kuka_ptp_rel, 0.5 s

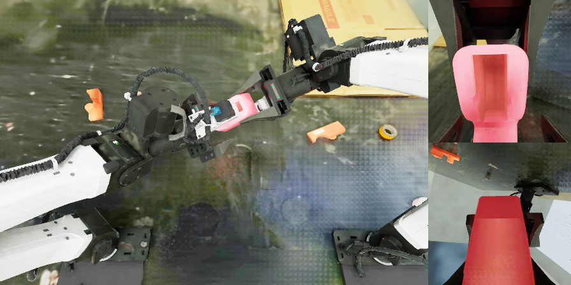R joints 29 102 70 -29 -70 101, 255 12 190, -31 90 -30, -86 -40 -32, 51. L joints -42 66 28 12 11 28, 243 50 152, 52 -73 -44, -85 -40 -34, 86. Camera -30 61 595, 45 1 -89, 1 -100 0

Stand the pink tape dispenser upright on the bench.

R: GRIP(11.0)
L: PTP_REL {A1 -0.41, A2 1.44, A3 0.28, A4 0.65, A5 -0.44, A6 -0.40}
L: GRIP(86.4)
